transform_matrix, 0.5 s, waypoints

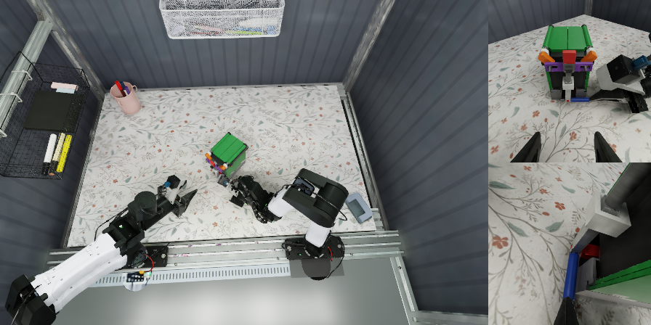R 248 -17 19, 61 58 -53, 78 -54 32, 0. L 196 117 133, 68 -65 -35, -69 -72 0, 48. Camera -146 -48 965, 46 -3 -89, -5 -100 0
right matrix: 0.103 0.783 0.614 0.248 0.613 -0.536 0.580 -0.017 0.783 0.317 -0.535 0.019; gripper: 0.000
left matrix: 0.250 -0.690 0.680 0.196 -0.241 -0.724 -0.646 0.117 0.938 -0.002 -0.347 0.133; gripper: 0.048

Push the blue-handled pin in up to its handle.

right matrix: 0.123 0.779 0.615 0.225 0.554 -0.568 0.608 -0.042 0.823 0.266 -0.502 0.061
left matrix: 0.250 -0.690 0.679 0.196 -0.242 -0.724 -0.646 0.117 0.937 -0.003 -0.348 0.133
